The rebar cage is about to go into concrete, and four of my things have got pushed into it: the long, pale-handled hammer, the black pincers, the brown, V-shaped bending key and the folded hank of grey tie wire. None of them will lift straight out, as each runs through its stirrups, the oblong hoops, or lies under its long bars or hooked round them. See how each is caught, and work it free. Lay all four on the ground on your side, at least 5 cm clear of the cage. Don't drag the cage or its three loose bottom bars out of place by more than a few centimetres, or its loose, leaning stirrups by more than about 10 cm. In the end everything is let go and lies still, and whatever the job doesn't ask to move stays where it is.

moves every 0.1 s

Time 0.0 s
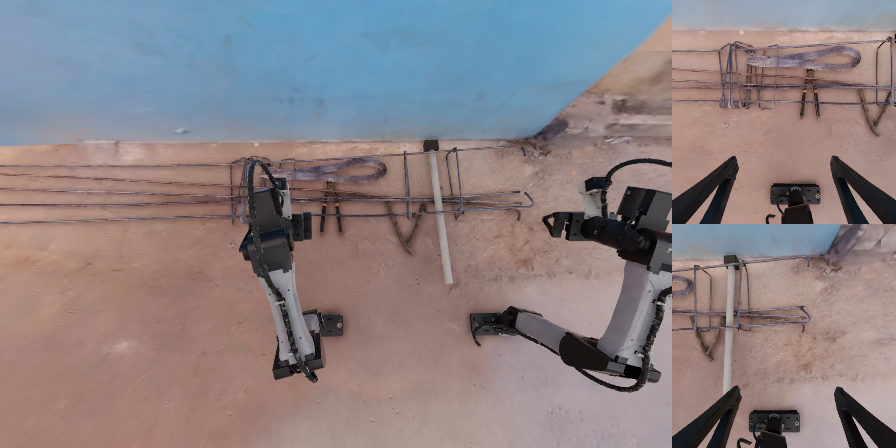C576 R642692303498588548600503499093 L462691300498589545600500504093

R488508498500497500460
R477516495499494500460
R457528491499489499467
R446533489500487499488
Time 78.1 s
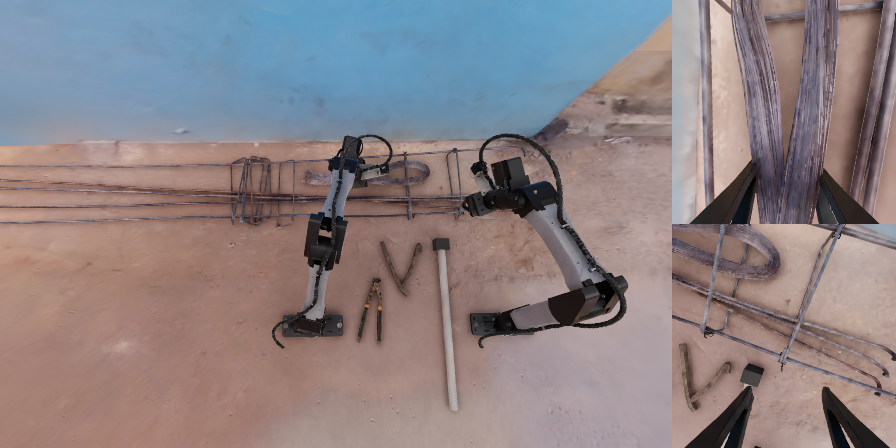C576 R602728326487595528594503534069 L520759363538588527513524404051

hold
hold
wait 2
L499495499500500503490
L498490498500500506490
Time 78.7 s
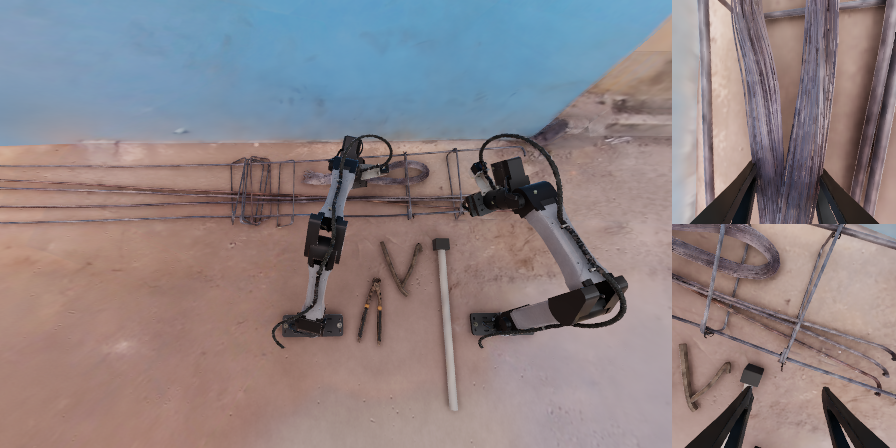C576 R602728326487595528594503534069 L519759363537589527513524404051

L497485498500500509490
L498479498500500511490
L498478498500500511490
L496481496499500511490
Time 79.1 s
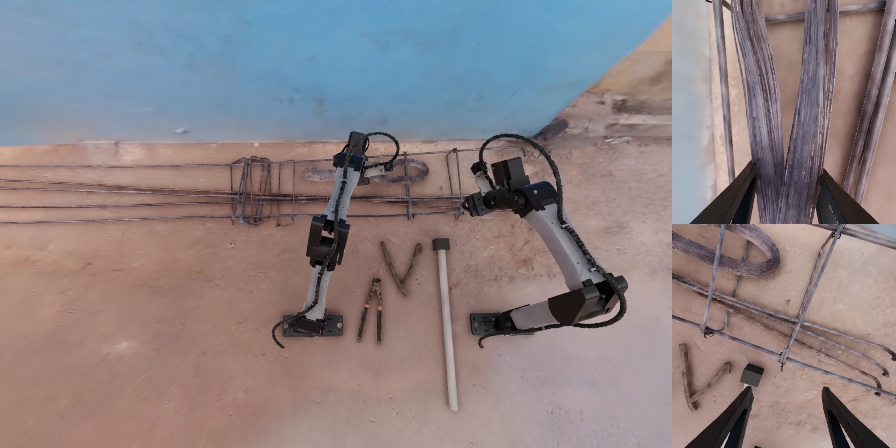C576 R602728326487595528594503534069 L520753364529591529511527404051

L494490494497500509490
L493498493496500506490
L494503494496500504490
L496505496497500503490
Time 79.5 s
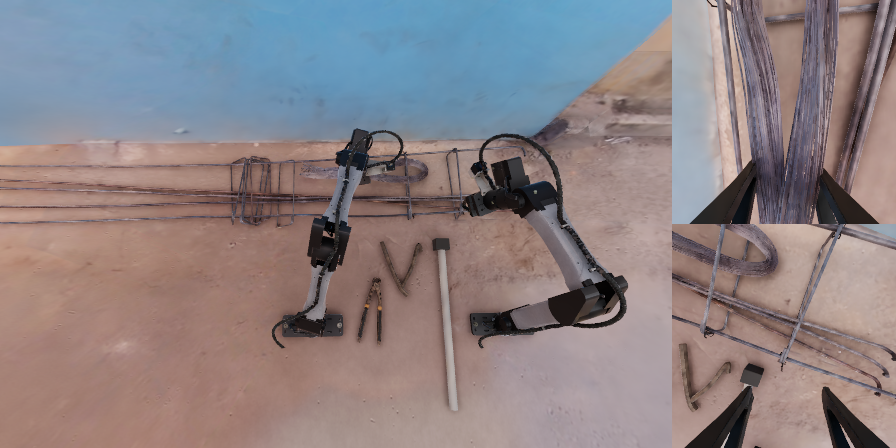C576 R602728326487595528594503534069 L520750363525593528510526404051

L497505497498501503490
L497504499
L497504499
L498502499
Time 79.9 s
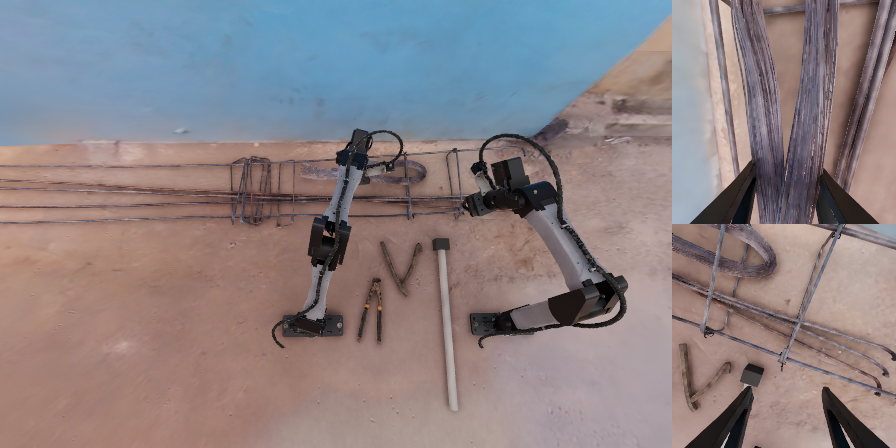C576 R602728326487595528594503534069 L519751363524593527509525404051

hold
hold
hold
hold
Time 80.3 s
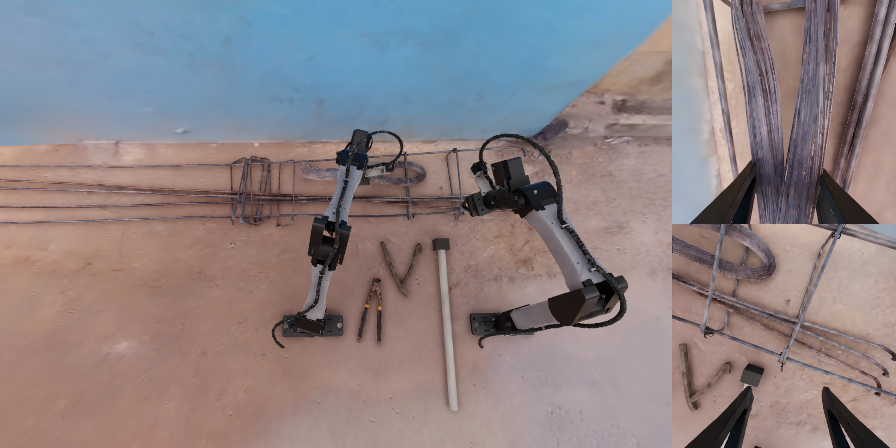C576 R602728326487595528594503534069 L519751362523594526508525404051

hold
L492498500
L484496500
L476495499
L468493498
L463491495499499498490
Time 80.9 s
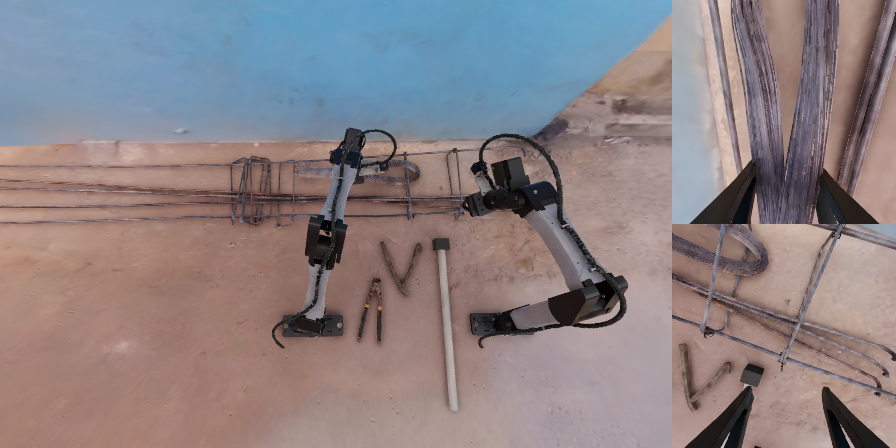C576 R602728326487595528594503534069 L512752364522594527508525404051

L463489492
L464485490
L462481489
L461480487500501498490
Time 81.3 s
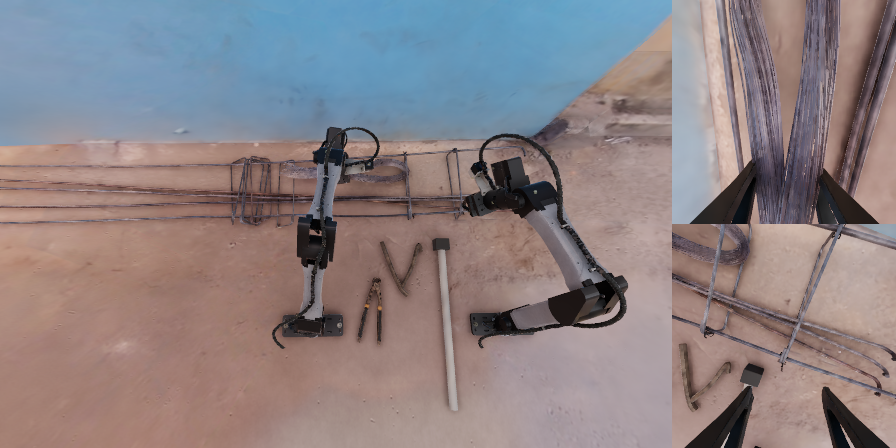C576 R602728326487595528594503534069 L500751364523594526510524403051

L460479486500501497490
L463477482499502494490
L467473479499503491490
L472466468499503489490
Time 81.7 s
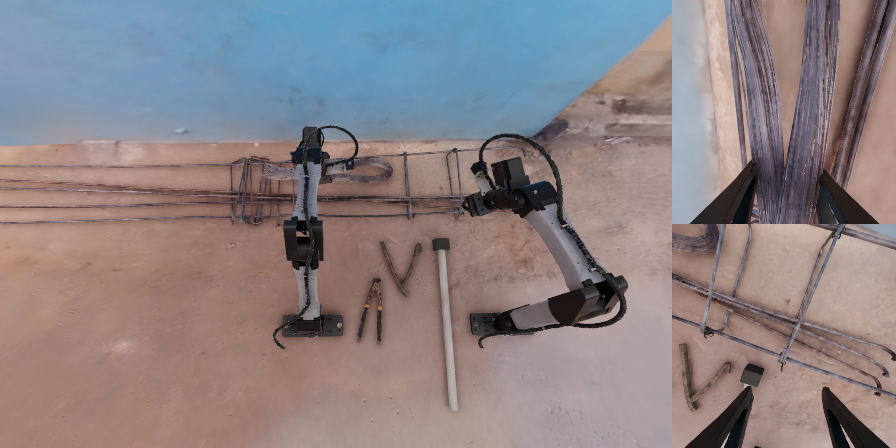C576 R602728326487595528594503534069 L485749362523594525512523403051

L475461458499503488490
L482461442499504488490
L487464433500504488490
L496474422500504490490
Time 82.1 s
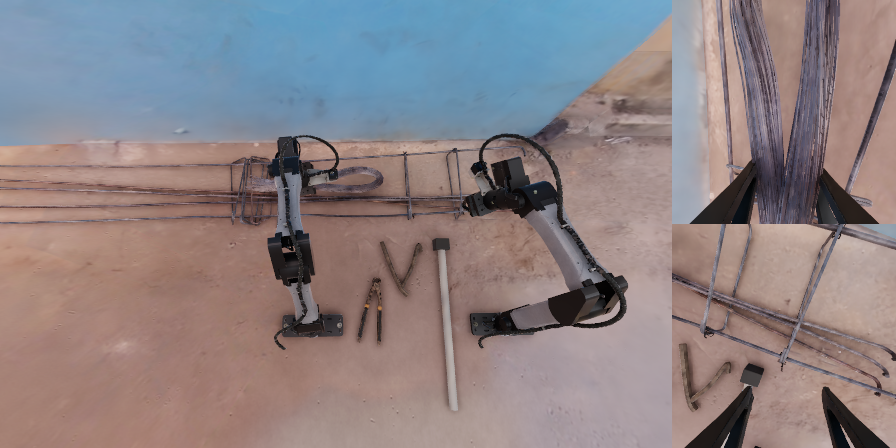C576 R602728326487595528594503534069 L474741347529593524514520403051

L503483418500504491490
L506490418501503493490
L506494420501503493490
L504495421502502494490
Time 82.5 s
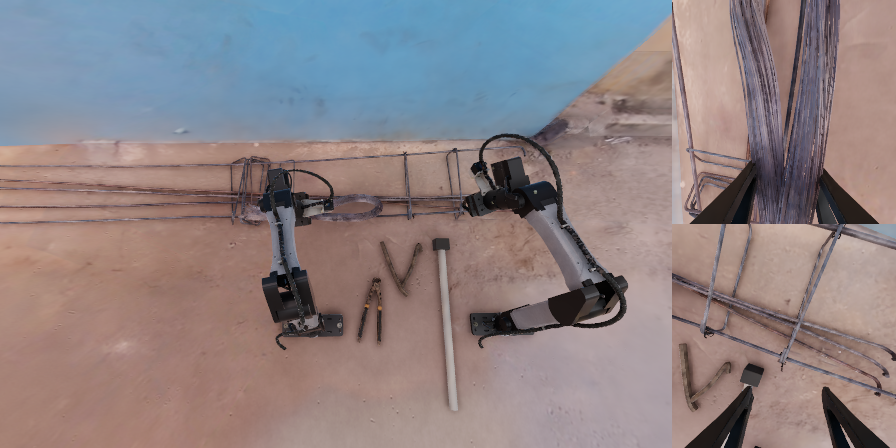C576 R602728326487595528594503534069 L472739321531593522513519403051

L503497421502502494490
L503504421501502494490
L504511422500502494490
L503529432498501493490
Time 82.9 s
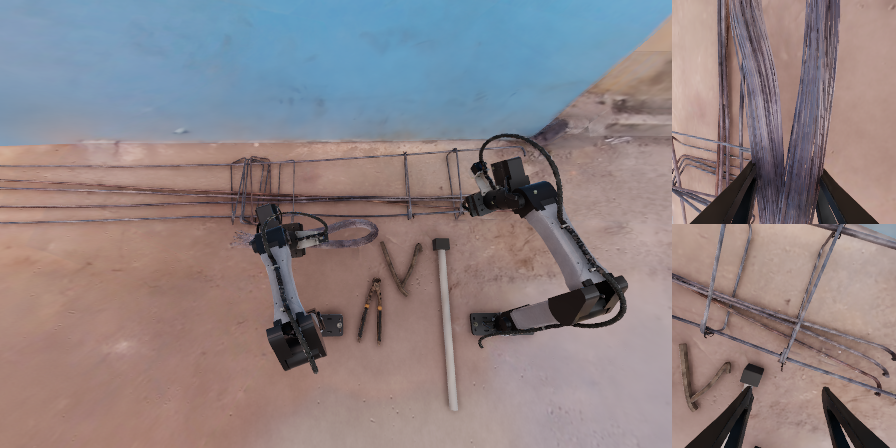C576 R602728326487595528594503534069 L468739298529592526514523404051

L503543441497501493490
L504551455496501493490
L503551466498501494490
L505540481501501495490
